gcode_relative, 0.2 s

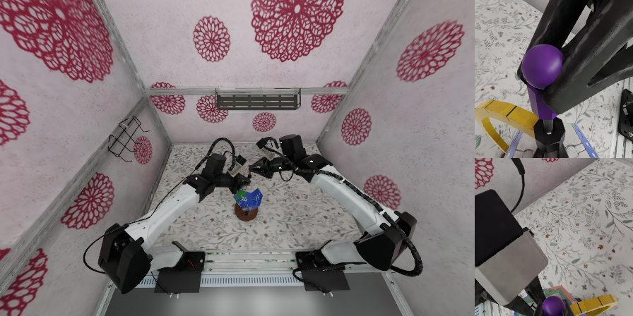R 300 -4 301, 19 85 -48, 84 -40 -38, 13. L 271 13 242, 23 -85 -48, -83 -43 35, 9. Camera -56 59 799, 64 0 -77, 0 -100 0

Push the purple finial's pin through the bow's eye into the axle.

T1 G91 G1 X-4.0 Y1.6 Z-3.8 A0.0 B-0.1 C0.0 S0.0
T2 G91 G1 X0.3 Y0.1 Z0.0 A0.0 B0.0 C0.0 S0.0
